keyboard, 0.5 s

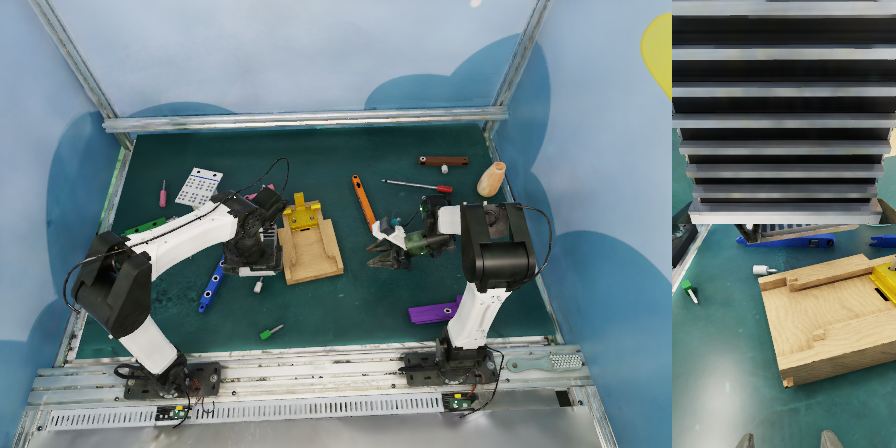R 89 872 461, -90 43 -6, -1 11 99, 33. L -185 856 415, -2 100 0, 100 2 6, 84. Camera 946, 0 84 54, 100 0 0

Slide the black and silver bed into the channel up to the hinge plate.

R> d2 f2 s3 i1 j2 x1 L> d115 f22 s70 k1 q2 l1 x11
